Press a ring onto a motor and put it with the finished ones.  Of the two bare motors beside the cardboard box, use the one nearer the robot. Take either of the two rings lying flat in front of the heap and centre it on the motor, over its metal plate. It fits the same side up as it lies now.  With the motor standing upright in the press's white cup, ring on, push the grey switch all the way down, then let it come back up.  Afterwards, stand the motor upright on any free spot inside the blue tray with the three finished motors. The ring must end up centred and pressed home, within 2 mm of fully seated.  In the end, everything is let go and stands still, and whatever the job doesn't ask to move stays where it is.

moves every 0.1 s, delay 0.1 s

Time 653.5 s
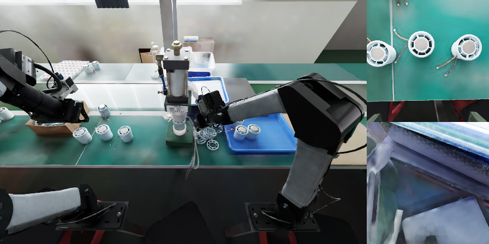C548 R522632375473576559591500542000 L407589334501592540600499500075

R504513491496500498500
R504513491496500498500
R504513491496500498500
R502501495496500498540
R500489500496500498540
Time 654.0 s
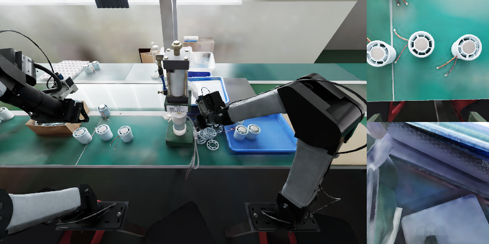C548 R523632375475576560591498541017 L407589334501592540600499500075

R505470491497498500540
R507452482500497502540
R506448473507499505534
R500446473516501509515
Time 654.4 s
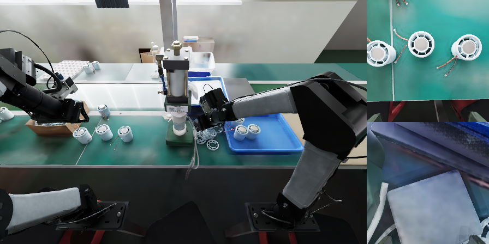C548 R529629368479582553591497541080 L407589334501592540600499500075

R498452473519504509500
R495461468519506509500
R494467467521508509500
R496470472519509509500
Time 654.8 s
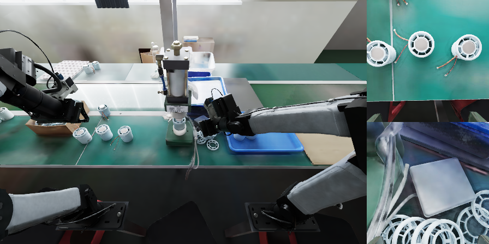C548 R529622355474570566592497540083 L407589334501592540600499500075

R492472474521512509500
R487472474523515510500
R490474482519513508500
R488476488519516508500
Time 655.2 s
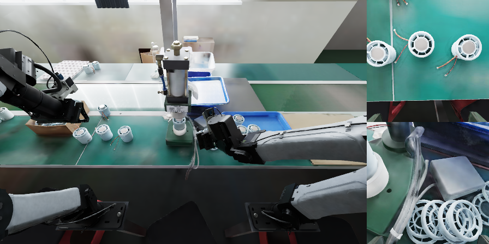C548 R524621345474559577593494536083 L407589334501592540600499500075

R479474491522518510500
R481479491518515508500
R482486494516517506500
R474481498519518508500
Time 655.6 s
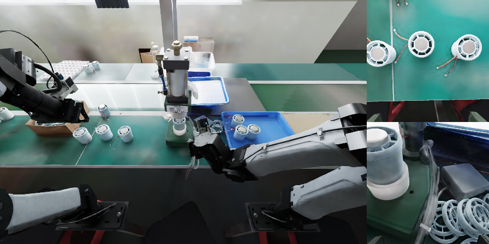C548 R518620340481543588596491525083 L407589334501592540600499500075

R467481498519516509500
R463476502520516511500
R461475504521516511500
R462477504519515510500
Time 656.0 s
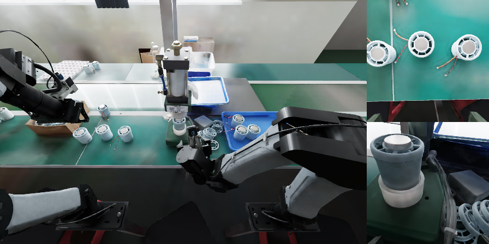C548 R506622339490527596599492513083 L407589334501592540600499500075

R471480515515513507500
R479480527512511506500
R484480525509508504500
R492482528506506502500
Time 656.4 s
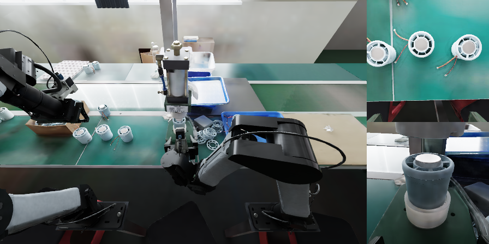C548 R498622343497515599600494504083 L407589334501592540600499500075

R495482527504504503500
R494481524503503504500
R491481522503501505500
R489481519503499506500
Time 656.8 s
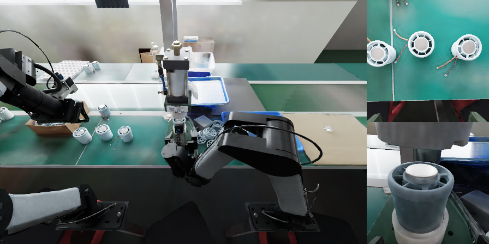C548 R499622349501514599600492500083 L407589334501592540600499500075

R489482518503499506500
R489482514503499506500
R488482513503500507500
R489481513503500507500
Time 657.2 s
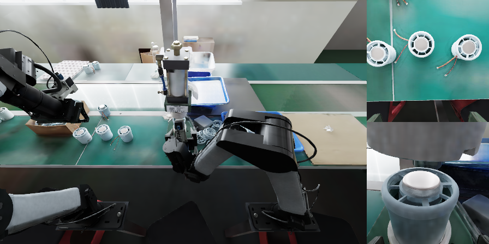C548 R499622353500514599600491501083 L407589334501592540600499500075

R490481515503500507500
R491481516503500507500
R490482515503500507500
R490482511503500506500
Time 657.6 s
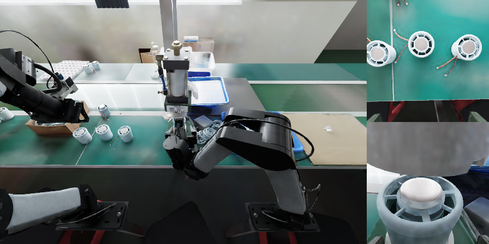C548 R499622355501515599600492501083 L407589334501592540600499500075

R490482509503500506500
R490481507503500506500
R490481507503500507500
R491481507503501507500
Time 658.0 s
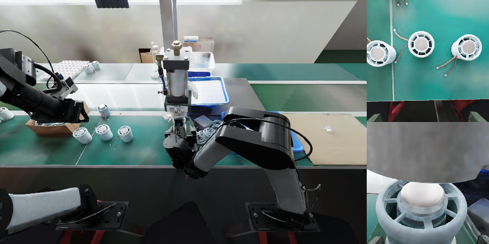C548 R498622356500515599600491501083 L407589334501592540600499500075

R491481507504501507500
R493484506503501505500
R497490503502500504500
R499494502
